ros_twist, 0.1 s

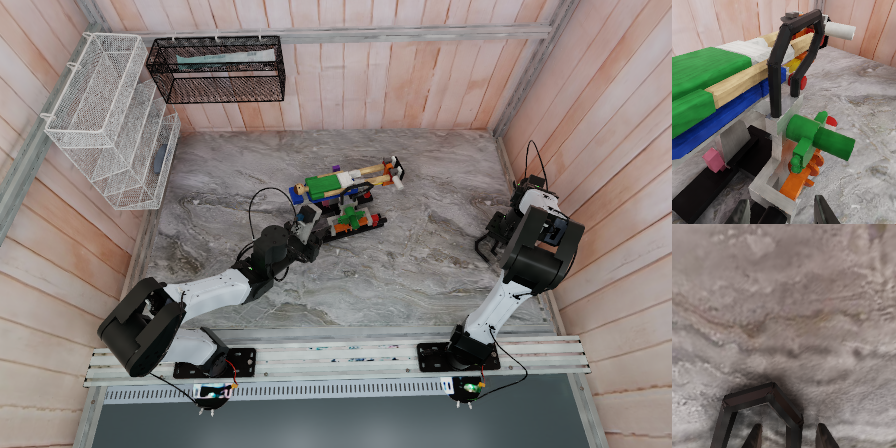R 311 -476 17, 4 -2 -100, -63 -78 -1, 30. L 302 28 160, 70 -66 -27, -68 -73 0, 35. Camera -148 -5 966, 49 0 -87, -2 -100 -1

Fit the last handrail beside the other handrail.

right_twist: {linear: {x: -0.026, y: 0.014, z: -0.011}, angular: {x: 0.07, y: 0.09, z: -0.02}}
right_gripper: {position: 0.030}
left_twist: {linear: {x: 0.000, y: 0.000, z: 0.000}, angular: {x: 0.00, y: 0.00, z: 0.00}}
left_gripper: {position: 0.034}
